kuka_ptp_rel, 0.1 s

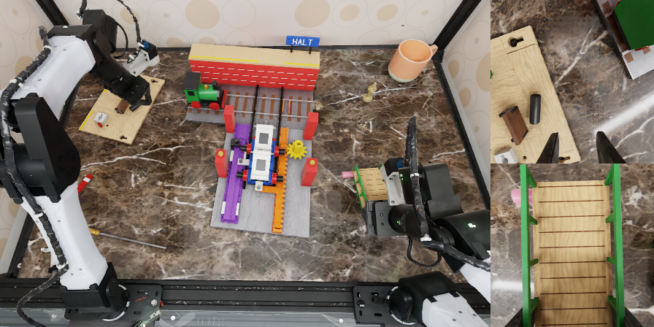R joints 13 46 28 -48 3 8, 181 -274 70, 38 4 -93, 7 -100 -2, 67. L joints 2 125 109 -60 9 35, 482 296 94, 23 -14 -96, -56 -83 -1, 34. Camera -3 5 702, 43 3 -90, 1 -100 -3

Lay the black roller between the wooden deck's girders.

R: PTP_REL {A1 0.09, A2 -0.34, A3 -0.13, A4 0.00, A5 0.01, A6 0.09}
R: GRIP(26.0)
L: PTP_REL {A1 1.08, A2 0.51, A3 0.01, A4 0.58, A5 0.41, A6 1.53}
L: GRIP(34.3)
